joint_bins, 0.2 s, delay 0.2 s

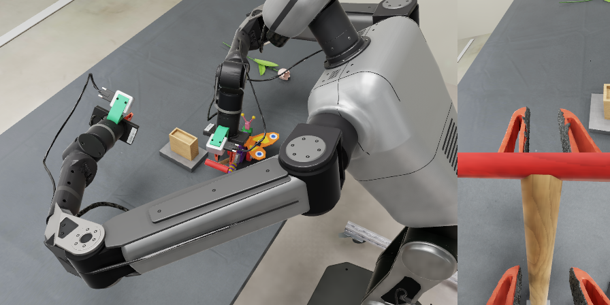R joints 24 166 -55 -21 -79 12, 282 36 118, -5 31 -95, 99 15 0, 32. L joints -27 130 -75 -32 18 70, 512 129 238, 34 -86 -38, -91 -20 -35, 18. Camera -115 694 983, 34 -58 -74, -86 -50 0

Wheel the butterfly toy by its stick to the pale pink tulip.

128 128 128 127 128 128 73 128 128 128 128 128 128 49
